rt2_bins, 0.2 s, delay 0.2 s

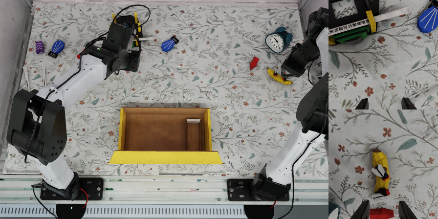R 403 -429 76, -1 1 -100, -82 57 1, 38. L 437 124 89, 50 -18 -85, -23 -97 7, 36. Camera -6 11 867, 31 -1 -95, 1 -100 1

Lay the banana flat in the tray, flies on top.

0 128 128 115 128 128 128 151 128 128 128 128 128 128 155
